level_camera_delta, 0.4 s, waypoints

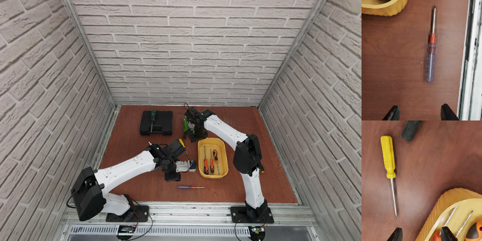R 94 779 489, -7 99 12, 93 2 36, 41. L -7 762 273, 34 94 -1, 6 -3 -100, 40. Camera 891, 1 77 63, 100 -1 0

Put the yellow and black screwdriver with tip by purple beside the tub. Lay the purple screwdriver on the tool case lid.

R454520502499498497499 L503495496502509493501
